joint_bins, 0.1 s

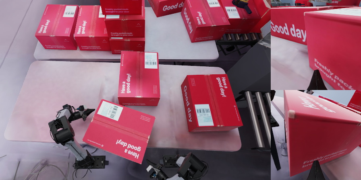R joints 137 91 30 -54 77 99, 3 -86 113, 73 65 -20, 68 -68 27, 0. L joints 26 119 66 -52 79 106, 355 301 101, 39 -90 -18, -92 -40 -1, 0. Camera -17 0 1248, 42 -1 -91, -1 -100 1

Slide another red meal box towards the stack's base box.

125 131 131 128 129 129 0 126 127 126 127 128 129 0
